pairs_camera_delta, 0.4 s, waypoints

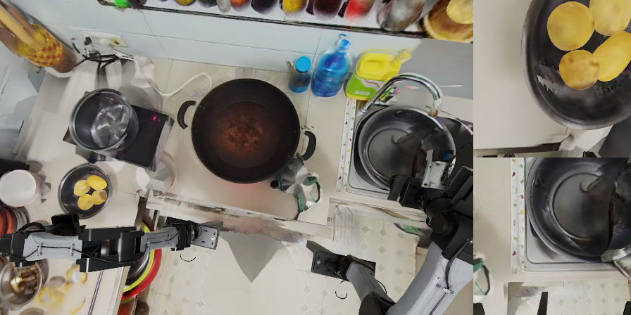R 448 64 690, 19 -31 93, 97 18 -14, 92. L -529 215 921, 1 -14 99, -11 -98 -14, 42. Camera 1042, -10 -20 -98

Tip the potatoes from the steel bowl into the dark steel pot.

R: position x=+0 y=+0 z=+0 rotation rx=+0.1 ry=+0.0 rz=+0.0 | L: position x=-16 y=+15 z=+12 rotation rx=+2.6 ry=+0.6 rz=-12.2 grip=+1
